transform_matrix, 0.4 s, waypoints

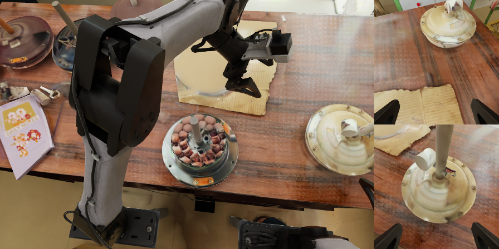R 158 -373 113, 74 26 -63, 37 -93 5, 92. L 369 -126 121, -23 -75 -63, -95 32 -4, 92. Camera 66 4 575, 34 8 -94, 10 -99 -5
right matrix: 0.569 0.369 0.735 0.158 0.271 -0.928 0.256 -0.373 0.777 0.054 -0.628 0.113; gripper: 0.092
left matrix: -0.235 -0.945 -0.227 0.369 -0.582 0.324 -0.746 -0.126 0.778 -0.043 -0.626 0.121; gripper: 0.092

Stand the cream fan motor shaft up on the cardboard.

right matrix: 0.599 0.356 0.717 0.151 0.230 -0.934 0.272 -0.377 0.767 0.002 -0.641 0.068
left matrix: -0.250 -0.942 -0.225 0.376 -0.620 0.334 -0.710 -0.140 0.743 -0.038 -0.668 0.085
